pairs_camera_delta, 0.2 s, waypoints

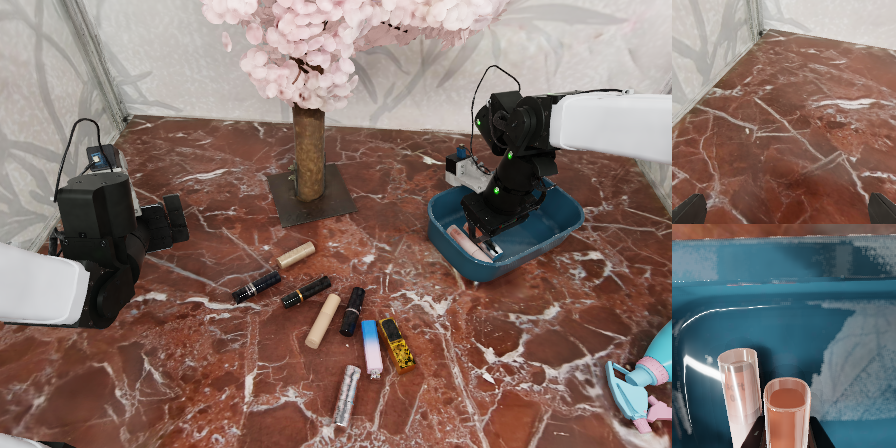R 241 17 678, -5 58 81, 88 -36 31, 21. L -299 -19 616, -28 -37 88, 95 -20 22, 96. Camera 541, 2 -67 -74

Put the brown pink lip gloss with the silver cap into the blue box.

R: position x=+0 y=-4 z=-6 rotation rx=+0.2 ry=+0.2 rz=-0.5 grip=-21
